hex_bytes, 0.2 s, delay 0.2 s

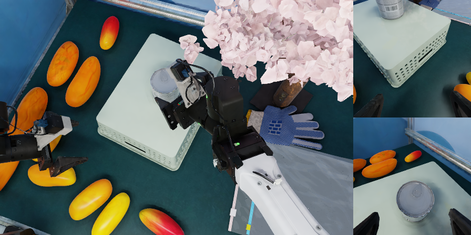R -3 584 298, -57 44 70, 77 -2 64, 91. L -241 656 194, 79 55 28, 34 -1 -94, 91. Camera 762, 0 93 36, 100 0 0

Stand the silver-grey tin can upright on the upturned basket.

8228057FB80480B7FA000800800800800800800013
